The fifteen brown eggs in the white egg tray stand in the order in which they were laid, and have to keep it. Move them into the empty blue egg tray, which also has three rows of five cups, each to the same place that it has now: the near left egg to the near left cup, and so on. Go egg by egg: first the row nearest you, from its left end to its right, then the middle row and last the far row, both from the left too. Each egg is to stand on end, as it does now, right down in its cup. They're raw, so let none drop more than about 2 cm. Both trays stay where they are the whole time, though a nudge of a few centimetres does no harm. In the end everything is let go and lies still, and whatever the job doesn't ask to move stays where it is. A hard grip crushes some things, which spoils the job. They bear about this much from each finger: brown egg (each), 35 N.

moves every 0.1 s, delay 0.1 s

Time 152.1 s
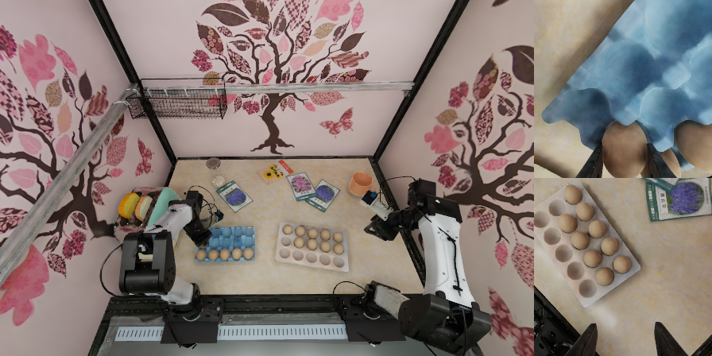C550 R586666335466588533570500571049 L433709340500600499571499430038

hold
hold
hold
hold
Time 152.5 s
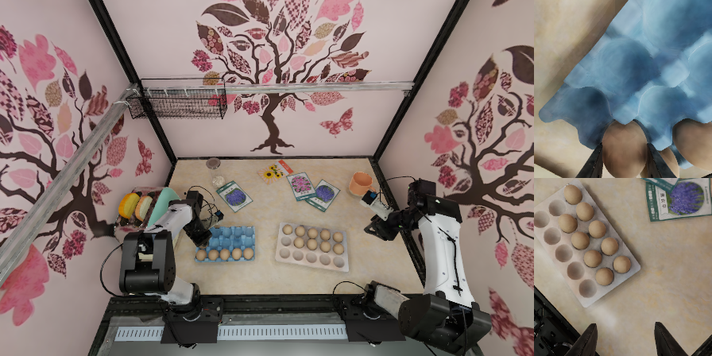C550 R586666335466588533570500571049 L433709339500600498571499430038

hold
L499500500500499500514
L499500500500499500512
L499500500500499500507
hold
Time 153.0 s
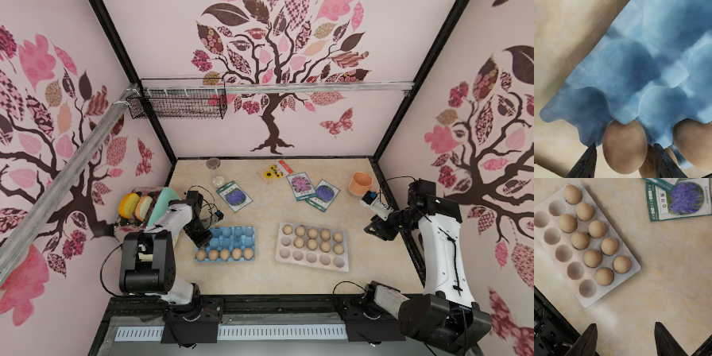C550 R586666335466588533570500571049 L433709339500600498571499430050

L500492499505500500500
L500484499509500500500
L506473499515503500500
L512467496519506500500
L524476493514511500500
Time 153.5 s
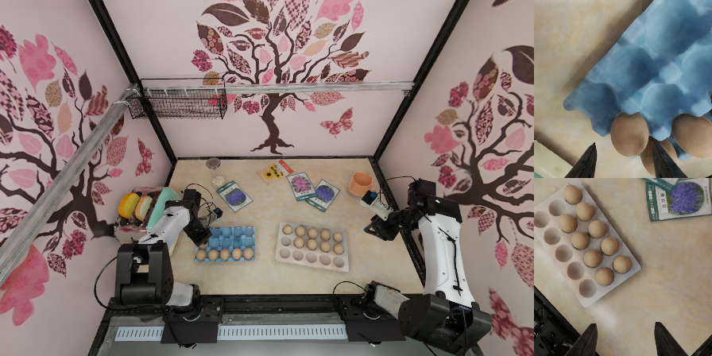C550 R586666335466588533570500571049 L434702341500600510571507430050

L535486493508514499500
L540498495499512499500
L540503496495508499500
L540502499493505499500
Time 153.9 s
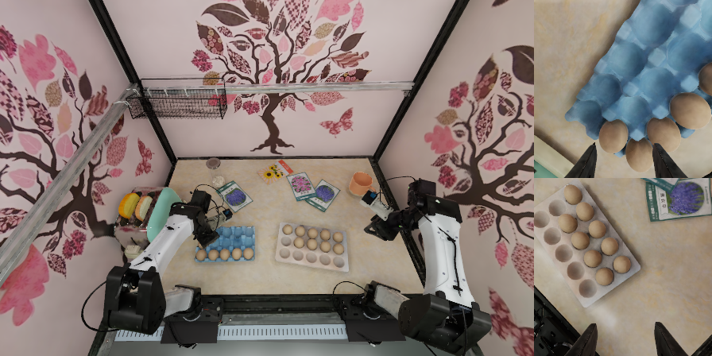C550 R586666335466588533570500571049 L447697339503599516558511419050

L541498503494503499500
L541497504495502499500
L541498502495501500500
L541499500495500501500
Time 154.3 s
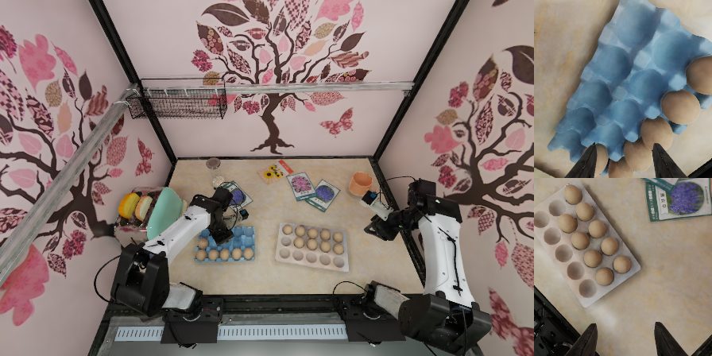C550 R586666335466588533570500571049 L459697340504599510553506415050

L541499500495499501500
L540499500495498501500
L540499500496497501500
L540500499496497502500
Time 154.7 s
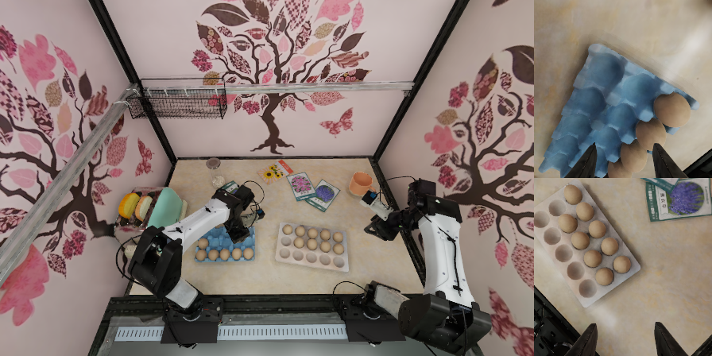C550 R586666335466588533570500571049 L473697340503600505550503414050

L540500498496496502500
L540500499497495502500
L539500498497495501500
L539500498498494501500
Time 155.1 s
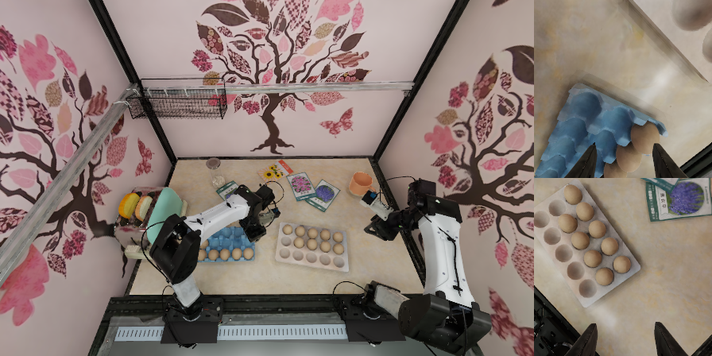C550 R586666335466588533570500571049 L488697340501600501551501414050

L539501498498494501500
L540501498498493501500
L539501498499493501500
L539501497499492501500
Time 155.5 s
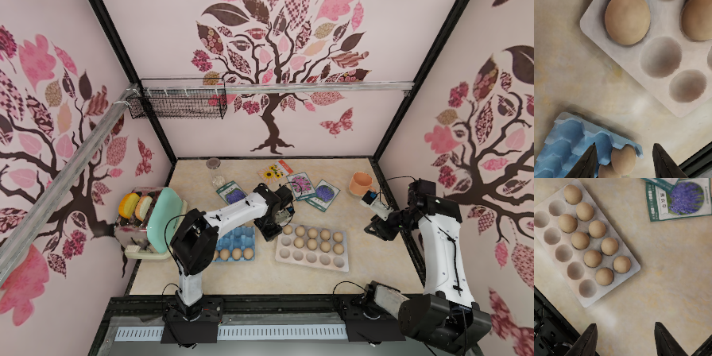C550 R586666335466588533570500571049 L502697341501600501554500416050

L539501496499492500500
L539502497500492500500
L538502497500493499500
L524503497500495500500
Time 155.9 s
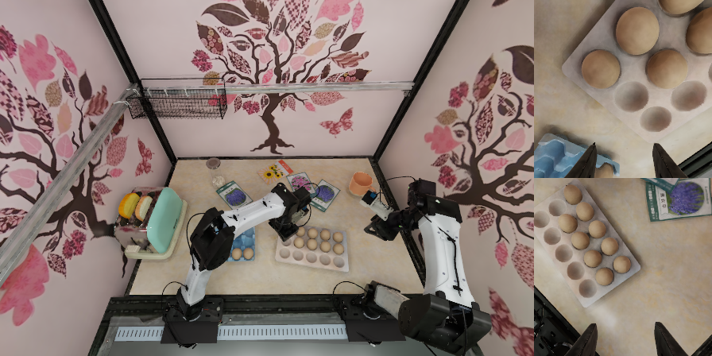C550 R586666335466588533570500571049 L516696341502600502559500419050

L521503497500498499500
L519503498500501499500
L523503499501502498500
L519504498501503498500
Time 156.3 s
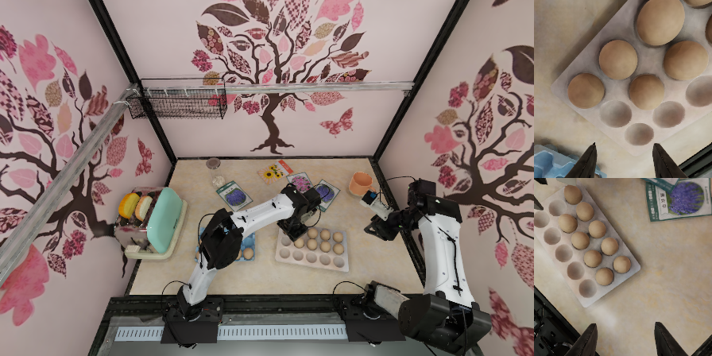C550 R586666335466588533570500571049 L524696341504600503560500420050

L514507497
L512508499
L513509501500501500500
L512510500
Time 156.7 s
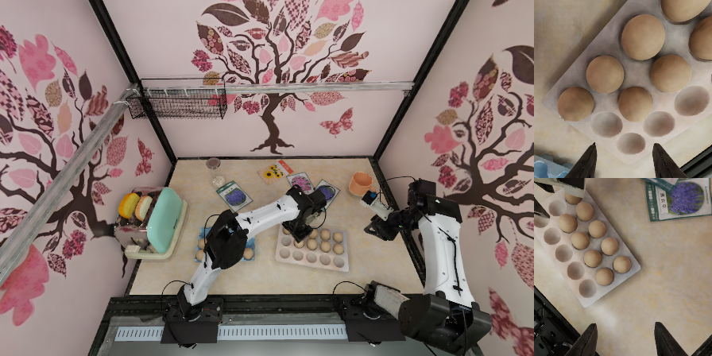C550 R586666335466588533570500571049 L528697340505600503559500419050

L511509499499502500500
L510509498
L510508499
L508507498
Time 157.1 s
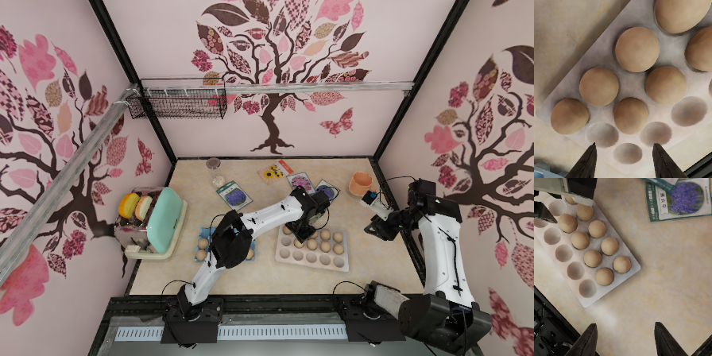C550 R586666335466588533570500571049 L531699341505600503558500419050

L506506498
L504505498
L503504498
L502504498
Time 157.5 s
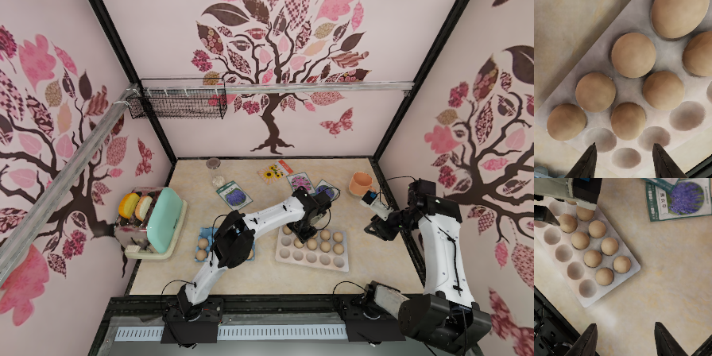C550 R586666335466588533570500571049 L532700340505600503557500418050

L502504498
L502504498
L502504498
L502503499
L501502500
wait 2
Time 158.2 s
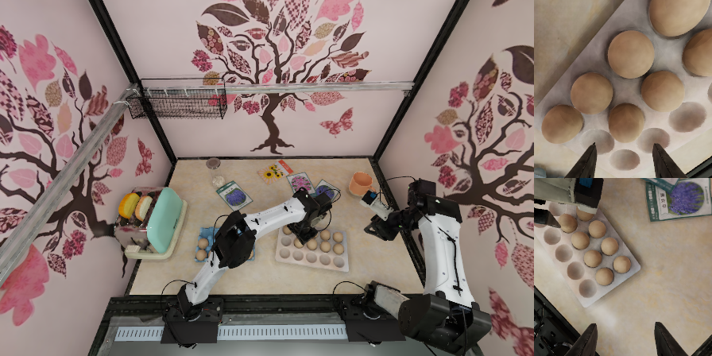C550 R586666335466588533570500571049 L532701340504600502557500418050

hold
L502506500500501501500
L502511499499501502500
L502514499499501503500
L501514499499501503500
L501510500
L502507501500501501500
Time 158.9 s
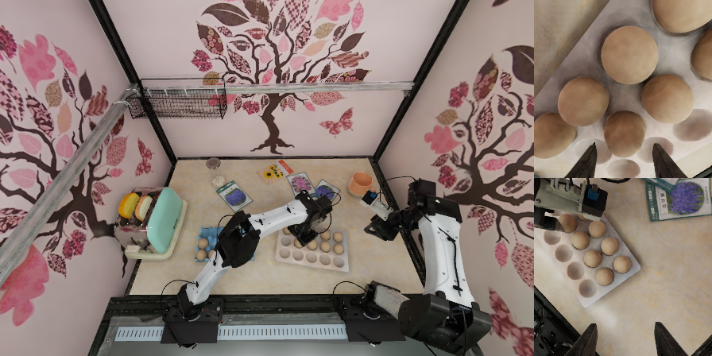C550 R586666335466588533570500571049 L532706339501600500557500418050

L501507501
L501510500499501502500
L500508500
L500507500
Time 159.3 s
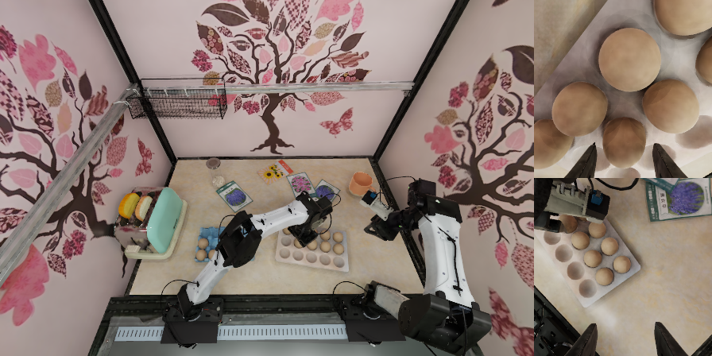C550 R586666335466588533570500571049 L533708340501600500557500418050

L500504500
hold
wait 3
L500501500500501501495
L500501500500501501495
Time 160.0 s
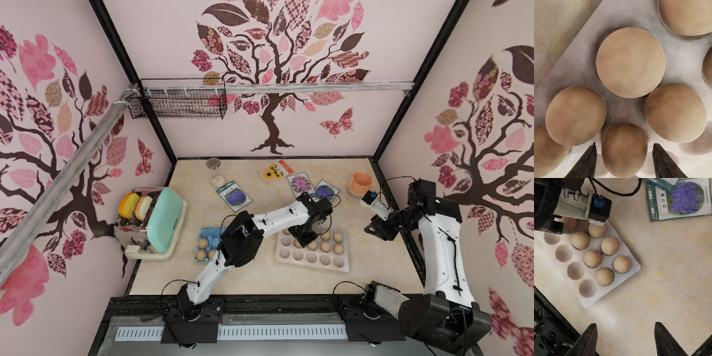C550 R586666335466588533570500571049 L533709340500600500557500418049

L500500500500500501492
L499499499500500501492
L499499499500500501492
L498499499499500501495
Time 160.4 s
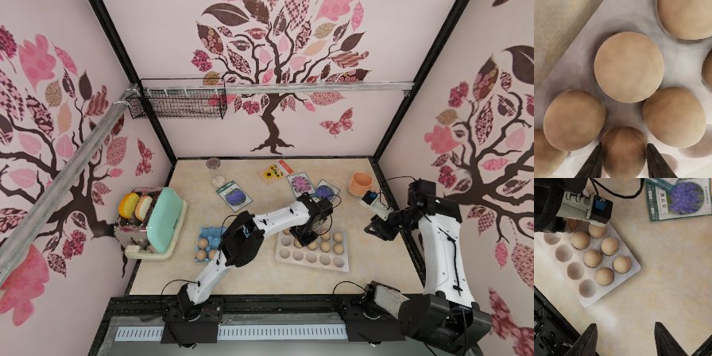C550 R586666335466588533570500571049 L533709340500600500557500418039

L498499499499500500495
hold
L499493500501500499506
L499487500502500498500
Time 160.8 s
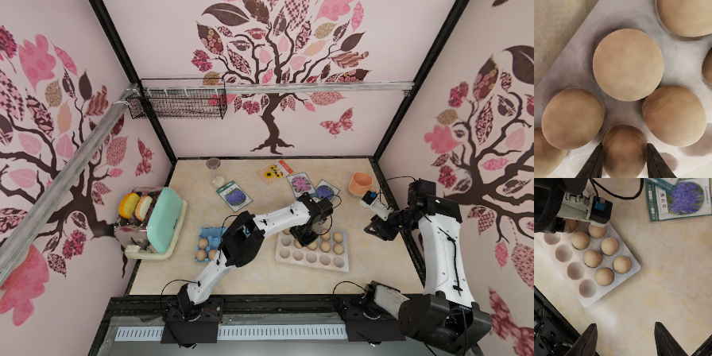C550 R586666335466588533570500571049 L533709339499600499557500417038

L499474500503500495500
L499461500504500493500
L498448499506500490500
L497439499507500488500
L486443499507500489500
L477451500506499492500
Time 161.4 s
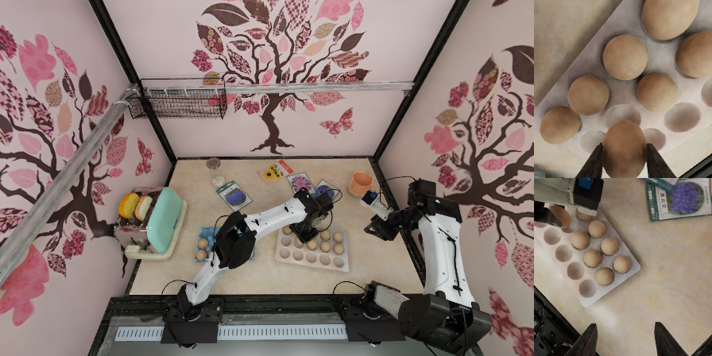C550 R586666335466588533570500571049 L533698339507600504556499417038

L466467500504501495500
L461478503504503497500
L456487505503504498500
L457490506504505498500
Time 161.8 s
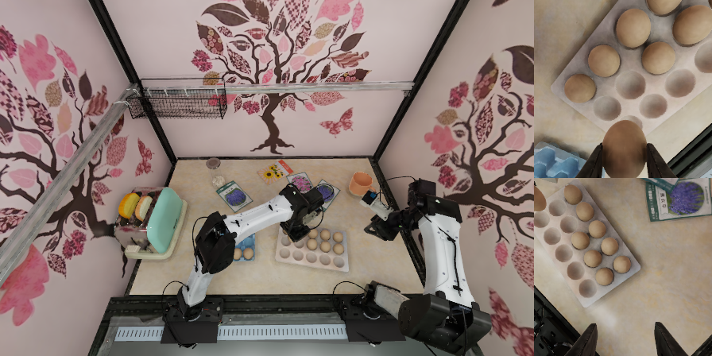C550 R586666335466588533570500571049 L522690337508600505555500417038

L460490506505505496500
L461490506506505496500
L461490506506505495500
L460491506507505495500
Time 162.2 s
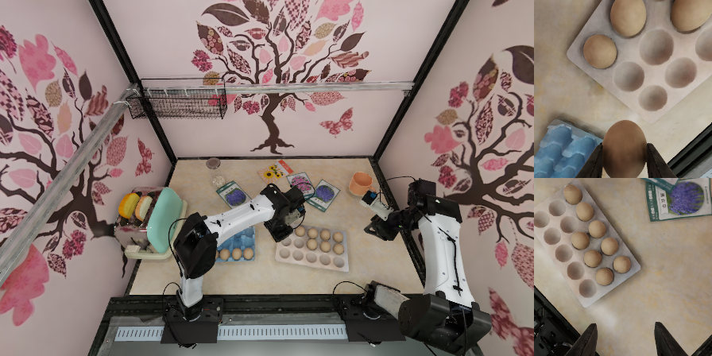C550 R586666335466588533570500571049 L508690337507600505552501415038

L460493506507504495500
L460493505507504495500
L461494506508503495500
L461495506509503495500
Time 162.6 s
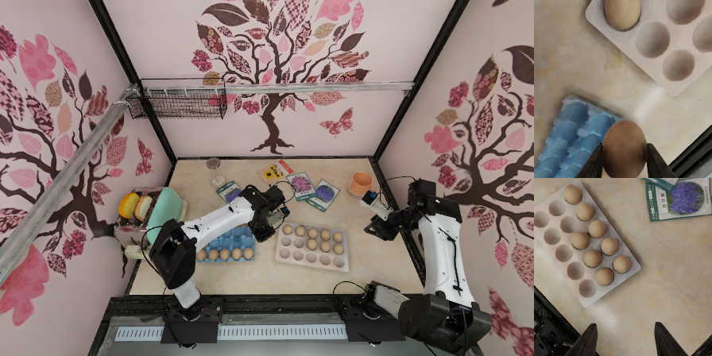C550 R586666335466588533570500571049 L493690337507599507550502414038

L461496505509502495500
L460496505510501496500
L460496505511500496500
L460497505511500496500
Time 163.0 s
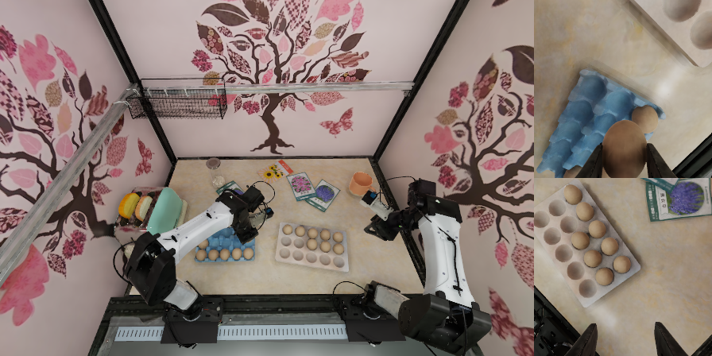C550 R586666335466588533570500571049 L479690337509599512551506414038

L460497505512499496500
L460498506513498497500
L460498506512496498500
L461498506510495499500
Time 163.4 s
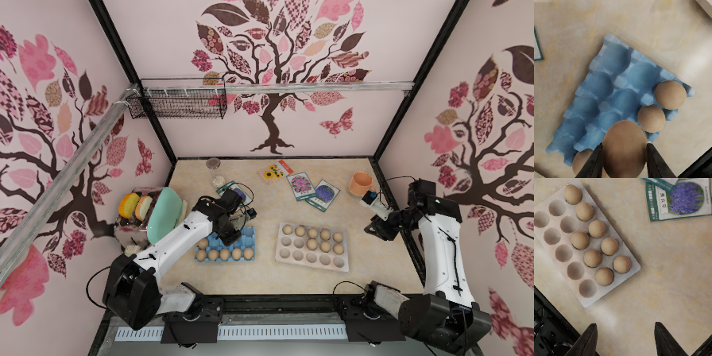C550 R586666335466588533570500571049 L465690337510598519555511417038

L474498507508497499500
L477499506507495499500
L479500505506493499500
L476501504505490499500
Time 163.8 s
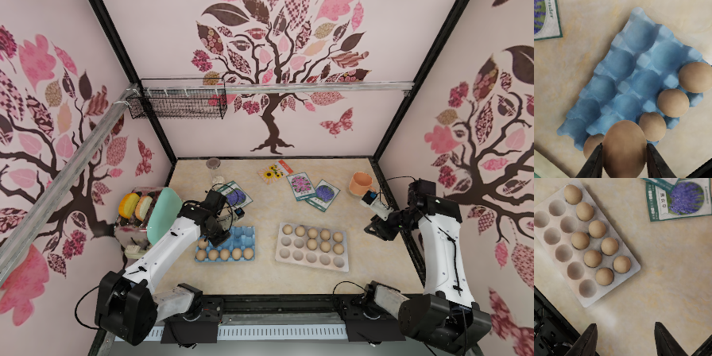C550 R586666335466588533570500571049 L456690337509597524560514421038

L482500504505492499500
L487503504504494499500
L489505504503496500500
L489506504502496500500
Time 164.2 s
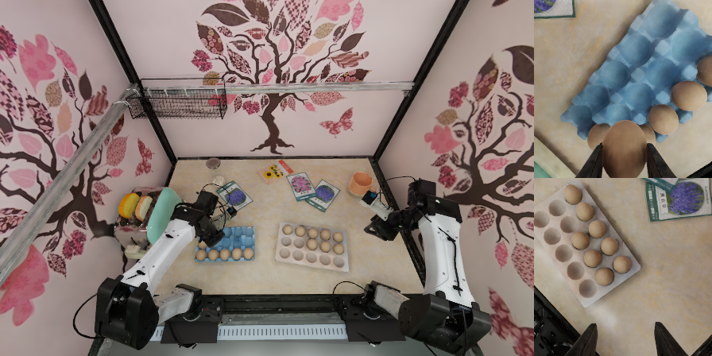C550 R586666335466588533570500571049 L450691337506597524567514427038

L491506505502496500500
L491507505501496500500
L492509504501496500500
L491509504501496500500
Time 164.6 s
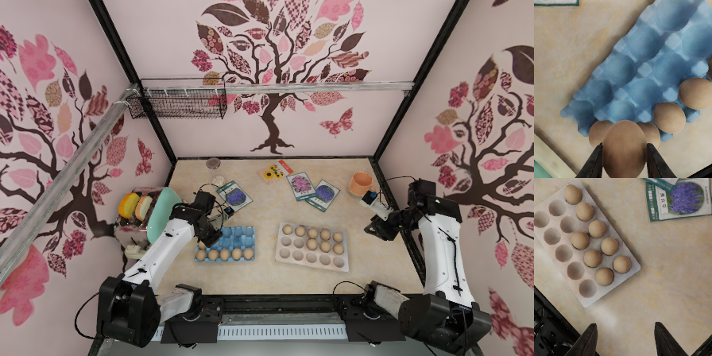C550 R586666335466588533570500571049 L448693338505597523569513429038

L493507503502497500500
L494504504502498500500
L496503504503498500500
L497502504503499500500
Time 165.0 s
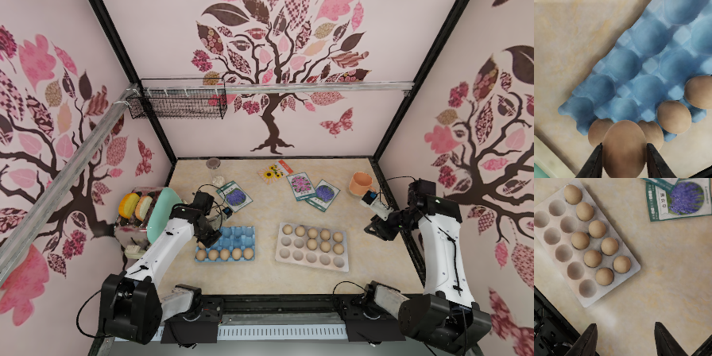C550 R586666335466588533570500571049 L446694338504598521571512430038

L498501504503499500500
L497502504503499500500
L498501503503499500500
L498500503
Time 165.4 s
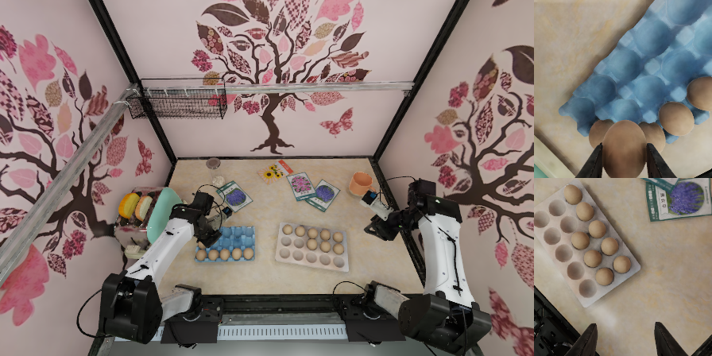C550 R586666335466588533570500571049 L446695338504597522571513431038

L499498502
L500497502
L500498500
hold
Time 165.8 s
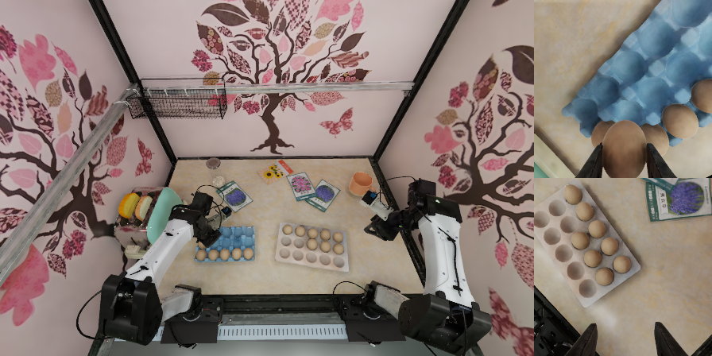C550 R586666335466588533570500571049 L445695339504597524571514431038

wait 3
L500509500495500500500
L500517501490500501500
L500525502486499502500
L500524503486499502500
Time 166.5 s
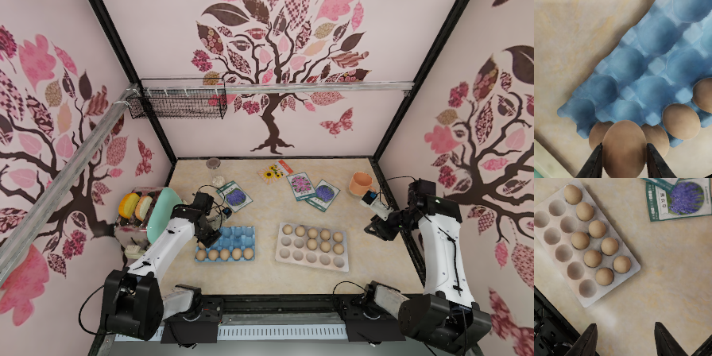C550 R586666335466588533570500571049 L445698338503598518571511431038

L501516505490499501500
L501509508494499500500
L501506509495499500500
L501506507495499500500
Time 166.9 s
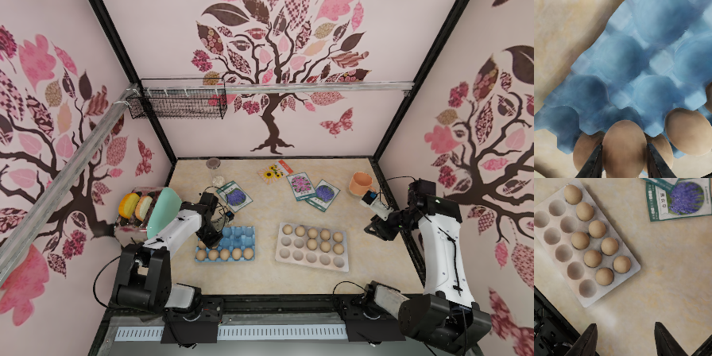C550 R586666335466588533570500571049 L445705338501600506571504430038

L502506506495500500500
L502506504495500500500
L502506504495500500500
L501505503495500500500
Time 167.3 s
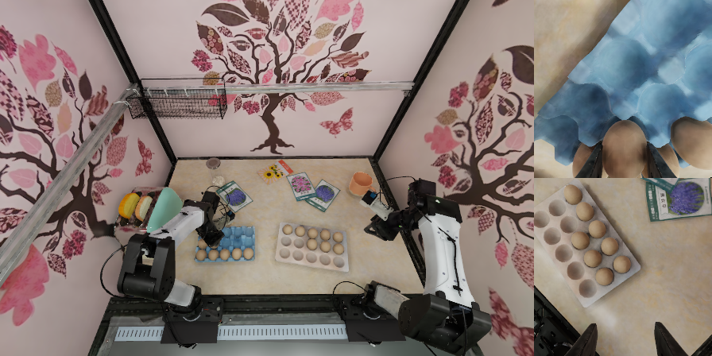C550 R586666335466588533570500571049 L445708339500600502571502430038

L501504502496500500500
hold
hold
hold
